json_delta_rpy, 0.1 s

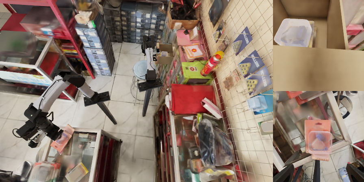R 231 -490 456, 19 -19 -96, -69 -72 0, 92. L -402 455 83, 19 73 -66, 97 -25 0, 64. Camera 466 -26 1313, -39 11 -91, 28 96 0

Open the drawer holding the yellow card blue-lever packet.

{"left": {"position": {"x": -1.2, "y": -4.9, "z": 0.0}, "rotation": {"roll": -0.4, "pitch": 0.1, "yaw": 0.1}, "grip": 0.58}}
